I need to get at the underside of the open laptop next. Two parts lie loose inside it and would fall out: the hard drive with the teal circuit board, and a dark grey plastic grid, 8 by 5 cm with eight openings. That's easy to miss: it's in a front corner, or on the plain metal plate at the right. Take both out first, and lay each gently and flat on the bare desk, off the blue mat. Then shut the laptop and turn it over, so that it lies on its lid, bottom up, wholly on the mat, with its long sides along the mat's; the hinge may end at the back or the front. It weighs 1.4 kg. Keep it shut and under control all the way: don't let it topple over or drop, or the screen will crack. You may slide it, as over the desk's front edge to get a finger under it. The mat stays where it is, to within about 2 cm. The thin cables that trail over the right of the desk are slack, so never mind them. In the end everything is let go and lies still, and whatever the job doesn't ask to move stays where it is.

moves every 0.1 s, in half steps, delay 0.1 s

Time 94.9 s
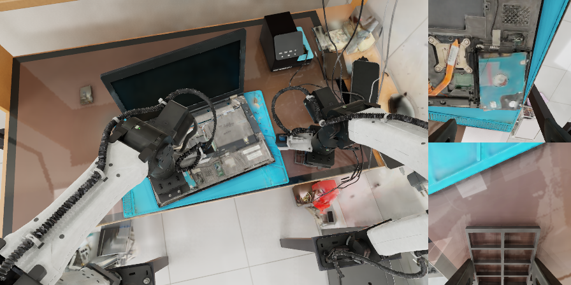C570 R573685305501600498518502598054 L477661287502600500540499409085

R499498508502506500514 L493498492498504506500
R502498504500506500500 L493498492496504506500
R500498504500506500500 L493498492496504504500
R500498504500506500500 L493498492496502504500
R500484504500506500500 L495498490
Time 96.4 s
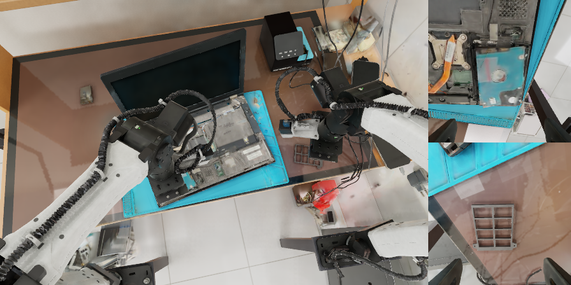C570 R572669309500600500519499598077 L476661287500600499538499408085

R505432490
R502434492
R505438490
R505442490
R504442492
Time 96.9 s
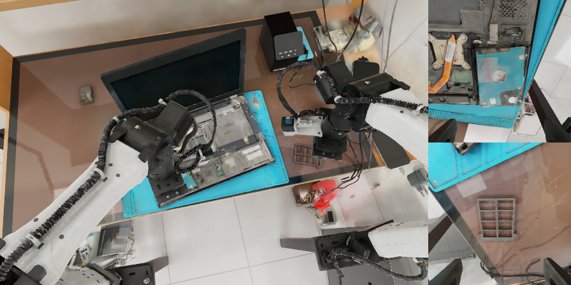C570 R572665308501600499520501598077 L476661287500600499538499408085

R502442494
R502444494
R504448492
R504454492
R504458492
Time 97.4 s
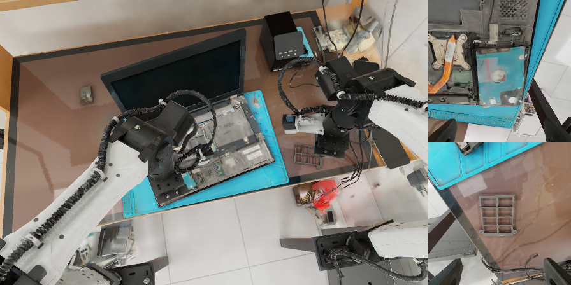C570 R572662308501600498520502598077 L476661287500600499538499408085

R502458494504504502500
R502458496504504502500
R502458496506504502500
R502466496504504502500
R504480492
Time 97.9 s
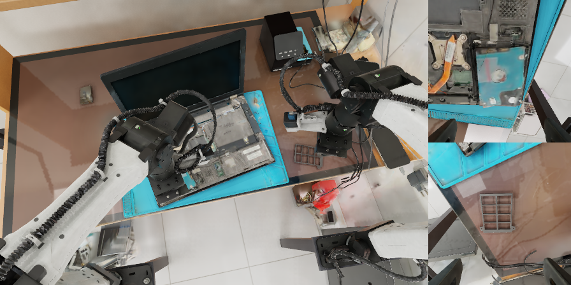C570 R572658308500600500520500598077 L476661287500600499538499408085

R504494494
R502502496
hold
R498502502
R498502504
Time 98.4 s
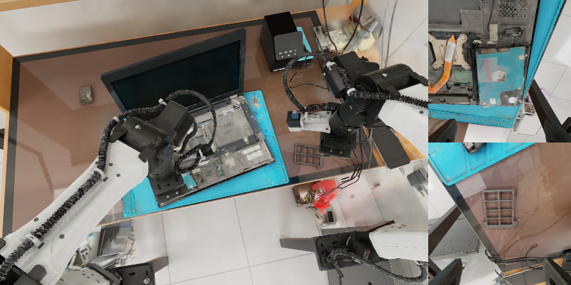C570 R573656307500600500522500598077 L476661287500600499538499408085

R498502504
R498502504
R498502502
R498502504
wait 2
L504526502502502500500
L506548502502504498500
L504564498
L498556494
L500548498
L500540500
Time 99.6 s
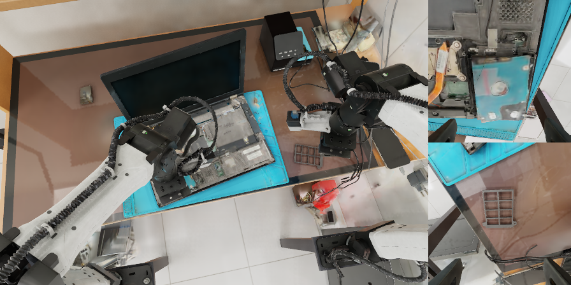C570 R573656307500600500522500598077 L477668287501600500538500407085

L498542494
L497538492
L495534492
L495532492
L493530490
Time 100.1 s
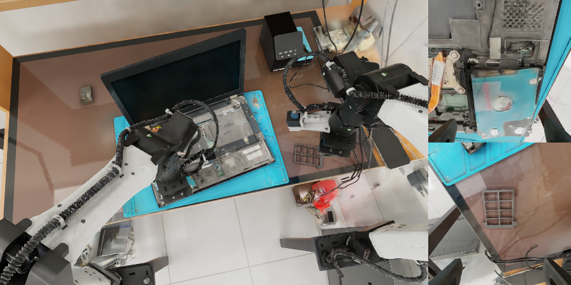C570 R573656307501600499522500598077 L478673288501600501537501407085

L493530490
L493530488
L491528487
L491522487
L493516488
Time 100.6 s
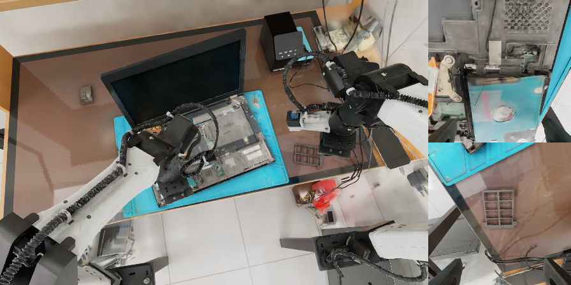C570 R573656307501600500522500598077 L478676288502600502537501407085

L491514487496502502495
L491514485496502502495
L491514485496502504491
L491510487496502504491
L494506494498502502491
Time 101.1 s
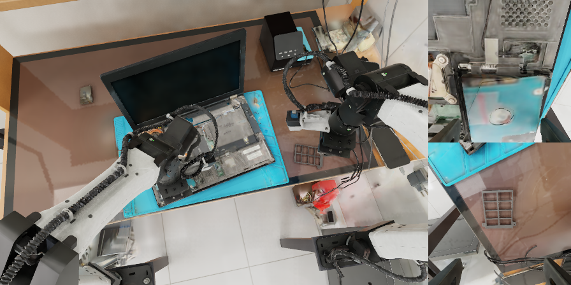C570 R572656307500600500522500598077 L478677288501600501537500407075

L494506496498502502491
L494506498500502502491
L494504498500502502491
L494506496498502502491
L494506496498500502491
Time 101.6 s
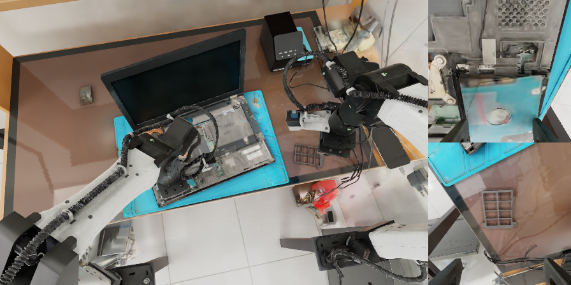C570 R572656307500600500522500598077 L478677287502600501536500407061

L494506496498500502491
L494506496498500502491
L494506496498500502491
L496506496498500502491
L496506496498500502491
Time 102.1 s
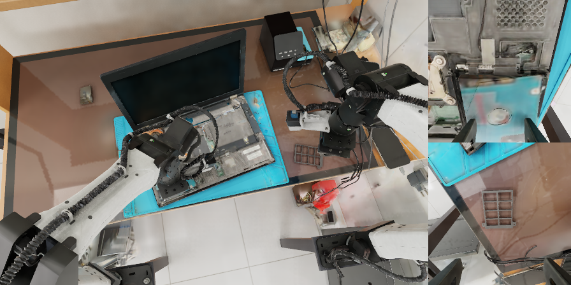C570 R572656307500600500522500598077 L478677287502600501536500407046

L496506496498500502491
L496506496498500502491
L496506496498500502491
L496506496498500502491
L494506496498500502491
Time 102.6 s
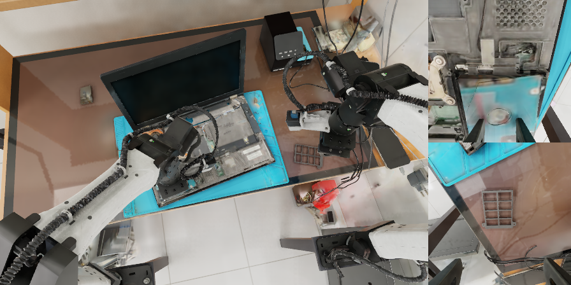C570 R572656307500600500522500598077 L478677287502600501536500407029

L494506496498500502491
L494506496498500502491
L496506496498500502491
L496506496498498502492
L496506496498498504494
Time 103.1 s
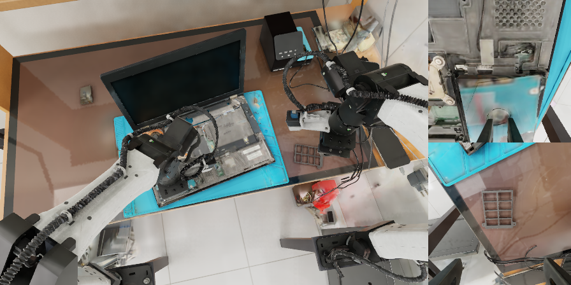C570 R572656307500600500522500598077 L478677287502600501535500406014

L496506496498498504495
L494506496498498504495
L494506498498498504495
L494506498
L494506498
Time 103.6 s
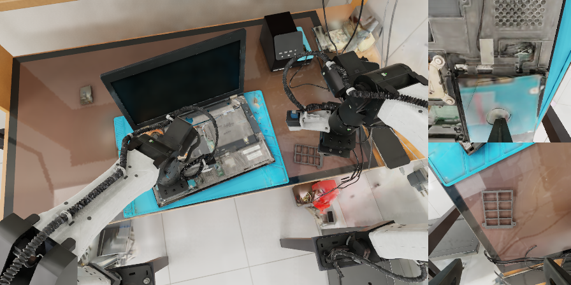C570 R572656307500600500522500598077 L478677287502600501535500406000

L494506498
L494506498498498502506
L496506498
L496506496
L496506496
L496506496
L496506496
L496506496
L496506496
L496506496
L496506496
L496506496
L496506496
L496506496
L496502498498498502520
L496500496498498502520
L496500496498498502540
L499500488494498500540
L499500484492498499540
L501502482490498499532
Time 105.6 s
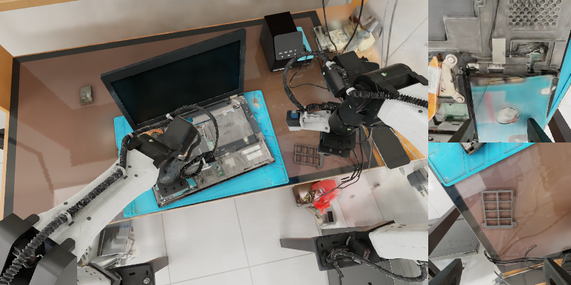C570 R572656307500600500522500598077 L477677289500600505535505407052

L501502480490498499519
L499504480488498497507
L499504480488498497500
L499504480488500497500
L501504480490500499500
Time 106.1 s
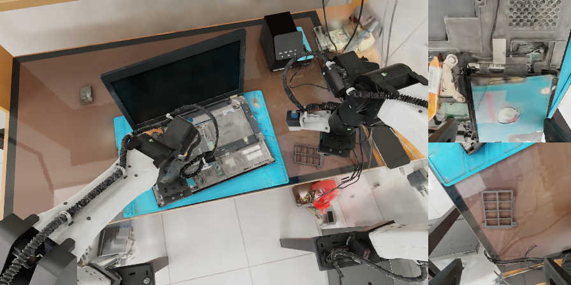C570 R572656307500600500522500598077 L477677289500600504535504407083

L501508484492500499500
L501514486492500499500
L499518488492498499500
L499518488494498500500
L499516486494500500500
L499516486494500500495
L499516488494500500495
L499516488494498500491
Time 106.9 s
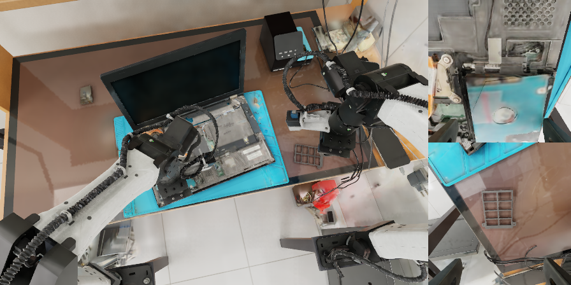C570 R572656307500600500522500598077 L477677288501600503535503407080

L497516492496498502491
L496516494496498502491
L496514496498500502491
L496514500500498502491
L496514498498500502491
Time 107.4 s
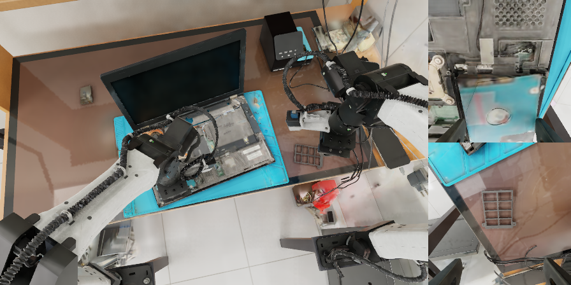C570 R572656307500600500522500598077 L478677287502600501535500407066

L494516496498498502491
L494516494498500504491
L497516492496500504491
L497516490496500502491
L497516488494500502491
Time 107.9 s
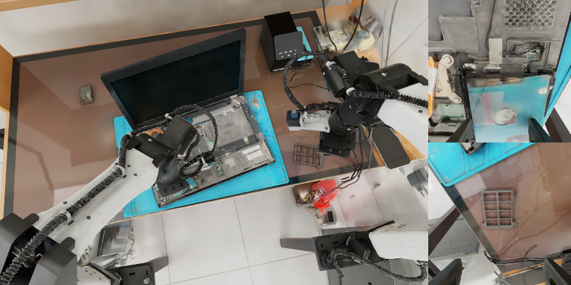C570 R572656307500600500522500598077 L477677289501600503536502407053

L499518486494500502491
L499516486494500502491
L497516490496500504491
L497514492496500504491
L496514494498500504491
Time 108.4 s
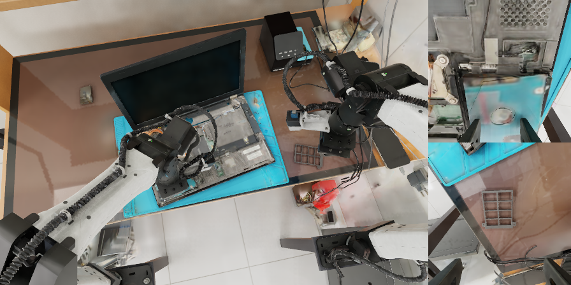C570 R572656307500600500522500598077 L478677288502600502536501407038

L496514494498500504491
L496514496498500504491
L496512496498500504491
L496512496498500504491
L496512496498500504491
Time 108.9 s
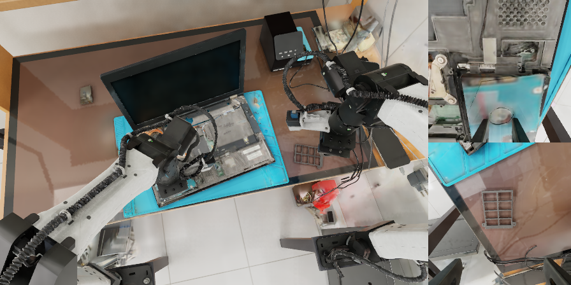C570 R572656307500600500522500598077 L478677288502600501536500407021

L496512496498500504491
L496512496498500504493
L496512496498500504494
L496512496498500504495
L496510496498500504495
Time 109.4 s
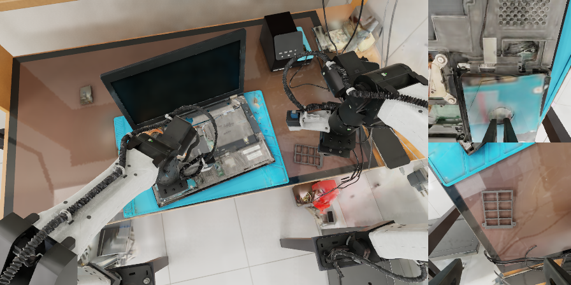C570 R572656307500600500522500598077 L478677288502600501536500407005

L498506496
L498506496
L496508496
L496506496
L496506496
L496508496
L496508496
L496506496
L496506496
L496506496
L496508496
L496506496
L496506496
L496506496
L496508496
L496508496
L496508496
L496498494
L497490492
L497490492500500504540
L497490492498500504540
L498490494500500502540
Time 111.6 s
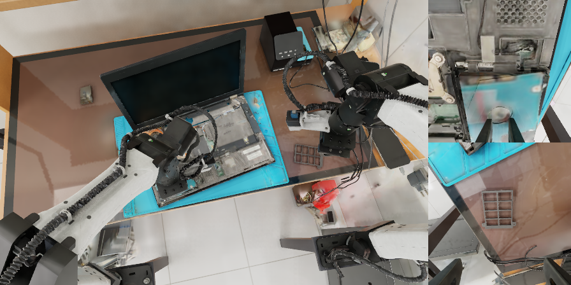C570 R572656307500600500522500598077 L477677287502600500536500407016

L500500500500500500540
L500500500500500500540
L500500502500500500525
L502498506502500500510
L505490512506500496500
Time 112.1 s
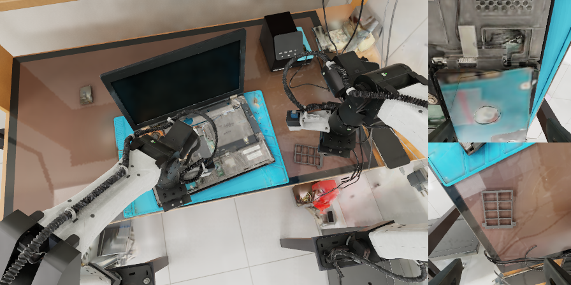C570 R572656307500600500522500598077 L477678284500600496535496406088

L505490514506500496500
L505490514506500496500
L507490520510498497500
L508490525512498497500
L510490529514498497500
L512488533516498495500
L512488531516498495500
L510488529514498495500
L507488522512498497500
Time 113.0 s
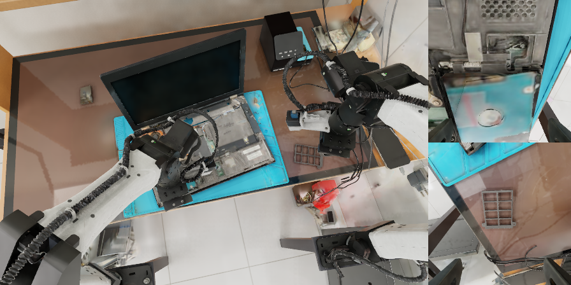C570 R572656307500600500522500598077 L478678285501600498535497406091

L507488520512498497500
L505488520510498499500
L505488518510498499500
L505488516510498499500
L505488514508498497500
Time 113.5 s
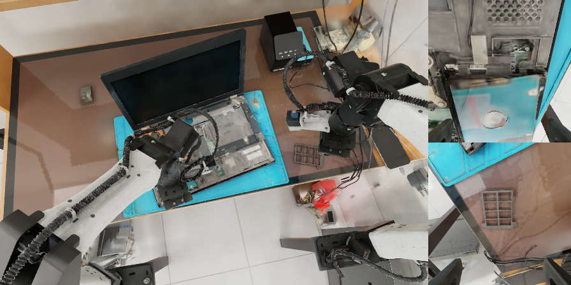C570 R572656307500600500522500598077 L478678286501600499535499406091

L505488512506500496500
L505488508
L504488506
L504490506
L504490506
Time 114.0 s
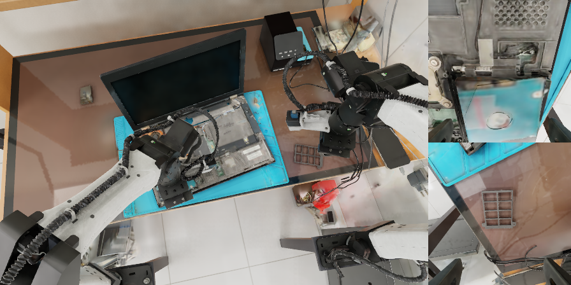C570 R572656307500600500522500598077 L478678287501600501536501407091

L504494504
L502496504
L502496504
L502498502
hold
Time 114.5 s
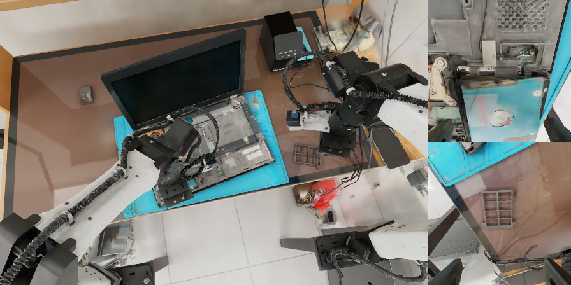C570 R572656307500600500522500598077 L478677288502600502536502407091

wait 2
L500506498498500502494
L500510494494500504494
L500514494494500504500
L499514492494500504500
L497516490492500505500
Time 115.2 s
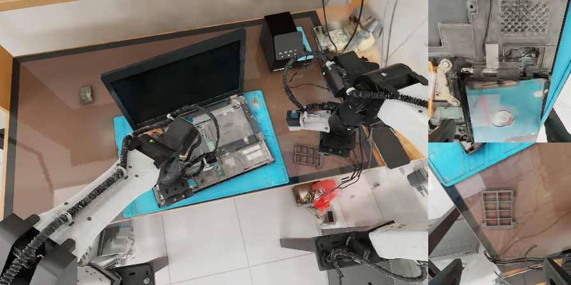C570 R572656307500600500522500598077 L479677288502600503536502407086

L497516490492500505500
L497516490492500505500
L497516488492500505500
L497518488492500505500
L497516488492500505500
L497512490494500504500
L497506492
L496502494
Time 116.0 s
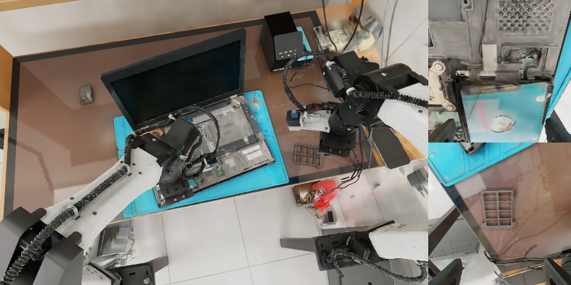C570 R572656307500600500522500598077 L478678288501600501536501407086

L496502494
L496502494
L498502496
L498502496
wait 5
L500502494498500500495
L501502492498500500495
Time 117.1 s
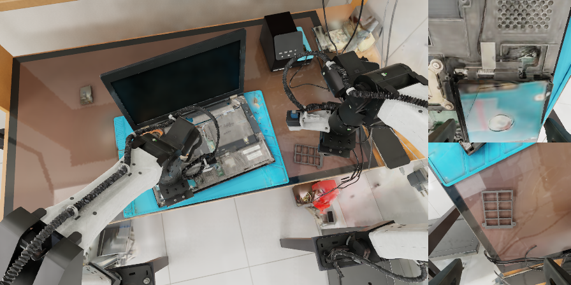C570 R572656307500600500522500598077 L478678288501600500536500407085

L501502492500500500491
L501502492500500500492
L501502492500500500495
L500500494
L502500496
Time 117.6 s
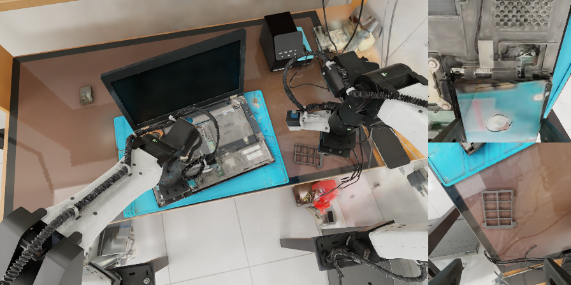C570 R572656307500600500522500598077 L478679287500600500537500407075

L502500496
L500500496500500500495
L500500496500500500495
L500500496500500500491
L500500496500502500493
L500500498500500500495
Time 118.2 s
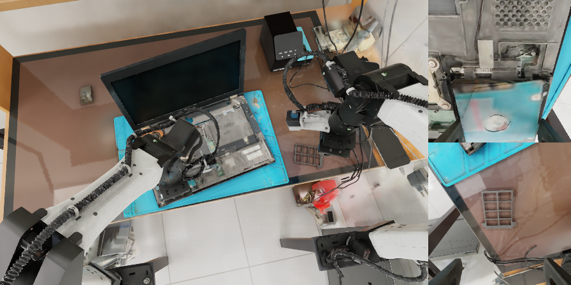C570 R572656307500600500522500598077 L478679287500600500537500407070

L500500498500502500495
L500500498500502500506
hold
hold
hold
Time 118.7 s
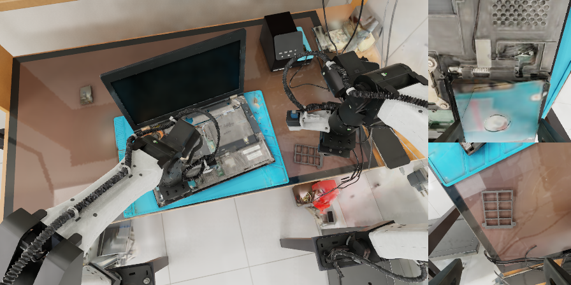C570 R572656307500600500522500598077 L478679287500600500536500407070

hold
L500472500
L498444500
L473432508500490500500
L452422527504480498500
L456434531506480496500
L440454536504474496500
L434470536504472498500
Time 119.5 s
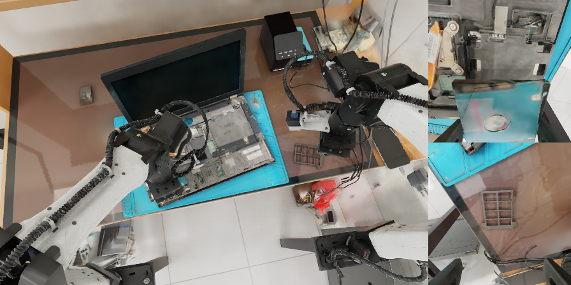C570 R572656307500600500522500598077 L472672287499600498543499410070

L427476542506470498500
L423476543508468497500
L419476543508468497500
L421478543508470499500
L419480543508470499500
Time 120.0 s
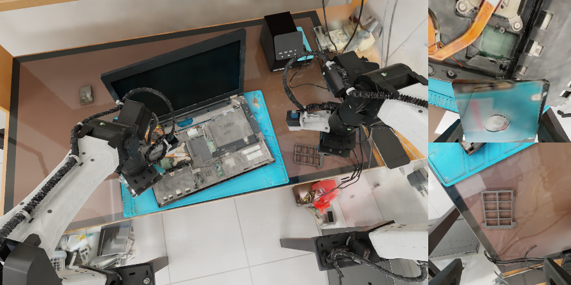C570 R572656307500600500522500598077 L456671291499600497563498422070

L419480545508470499500
L421480547508472499500
L419482551508472499500
L417486551506470500500
L419492547504472500500
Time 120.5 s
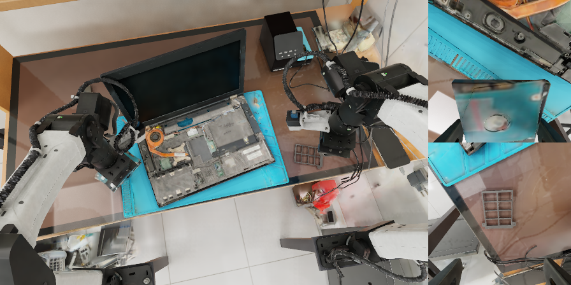C570 R572656307500600500522500598077 L442670296500600499577499436070

L415492547502470500500
L411492548504468500500
L413490547504468500500
L411498543504468500500
L411504543502466500500
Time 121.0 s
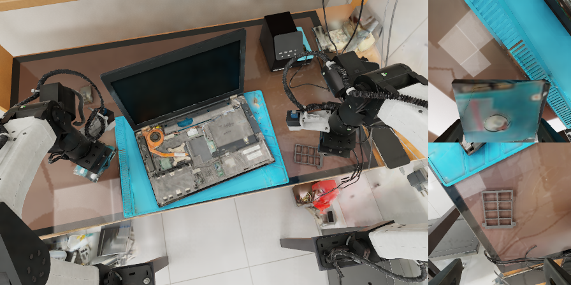C570 R572656307500600500522500598077 L425671302500600499589500455070

L417510539502468500500
L436532534502474500500
L454554527504482500500
L470558528506488502500
L474560526508490502500
